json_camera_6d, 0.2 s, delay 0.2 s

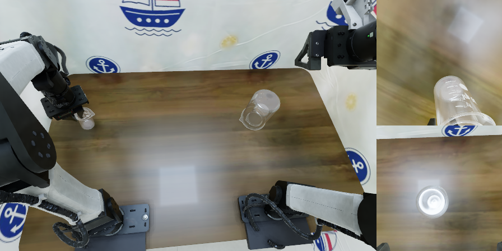R 286 -139 407, -9 -4 100, 100 -3 8, 94. L -341 -28 582, -11 46 88, 82 -46 35, 12. Camera 607, 5 -44 -90
{"right": {"position": [0.286, -0.139, 0.407], "rotation": [-0.026, -0.999, -0.047, 0.996, -0.030, 0.084], "gripper": 0.094}, "left": {"position": [-0.341, -0.028, 0.582], "rotation": [-0.564, -0.758, 0.326, 0.818, -0.460, 0.345], "gripper": 0.012}}

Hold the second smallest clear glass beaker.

{"right": {"position": [0.286, -0.139, 0.407], "rotation": [-0.026, -0.999, -0.048, 0.996, -0.030, 0.085], "gripper": 0.094}, "left": {"position": [-0.338, -0.031, 0.563], "rotation": [-0.564, -0.758, 0.327, 0.818, -0.462, 0.342], "gripper": 0.000}}
